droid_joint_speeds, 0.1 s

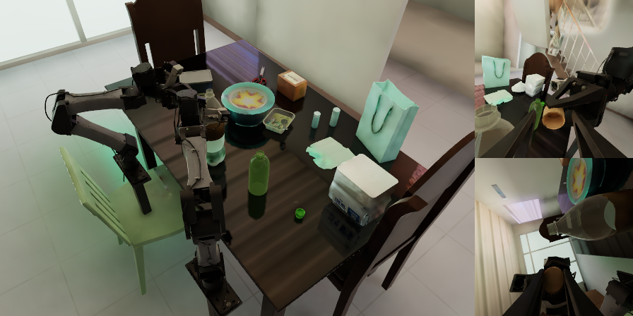R joints 64 81 79 -11 11 102, 227 94 371, 58 78 -24, -28 -8 -96, 29. L joints -18 45 40 16 47 -24, 221 113 372, 42 -90 11, -89 -37 28, 55. Camera -199 -711 1038, 41 56 -72, 80 -60 0

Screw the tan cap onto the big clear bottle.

[-0.30, -0.25, -0.13, -0.34, -0.54, -0.68, 0.84, 0.55, -0.26, -0.11, 0.02, 0.56, -0.14, 0.36]
